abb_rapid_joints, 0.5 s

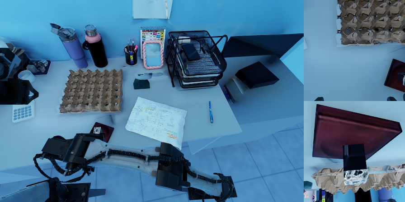R joints 78 142 133 -65 35 -109, 210 193 102, 61 9 -79, -5 100 7, 58. L joints 14 77 98 -83 6 12, 277 360 320, 49 1 -87, 1 -100 -1, 58. Camera 10 0 707, 53 -9 -84, -4 -100 7
T_ROB_R: MoveAbsJ [77.6,142.4,132.9,-65.1,35.2,-108.7], vmax, fine, tool0;
T_ROB_R: g_MoveTo 57.8;
T_ROB_L: MoveAbsJ [13.8,76.7,98.5,-82.9,6.0,12.0], vmax, fine, tool0;
T_ROB_L: g_MoveTo 58.0;

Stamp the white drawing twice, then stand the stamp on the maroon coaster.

T_ROB_R: MoveAbsJ [77.7,142.6,133.4,-65.5,35.6,-108.9], vmax, fine, tool0;
T_ROB_R: g_MoveTo 58.2;
T_ROB_L: g_MoveTo 58.5;
